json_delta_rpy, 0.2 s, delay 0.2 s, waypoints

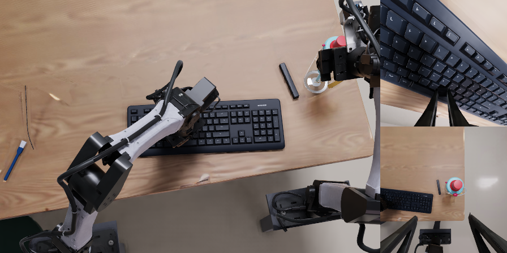R 275 -358 311, 47 -1 -88, 0 -100 1, 92. L 247 -1 35, 4 1 -100, 47 -88 1, 15. Camera -75 27 1185, 28 -4 -96, -17 -99 0

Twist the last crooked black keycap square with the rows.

{"right": {"position": {"x": 0.1, "y": 0.0, "z": 0.2}}, "left": {"position": {"x": 1.0, "y": -0.5, "z": 1.1}, "rotation": {"roll": 1.7, "pitch": 0.2, "yaw": -34.3}, "grip": 0.14}}
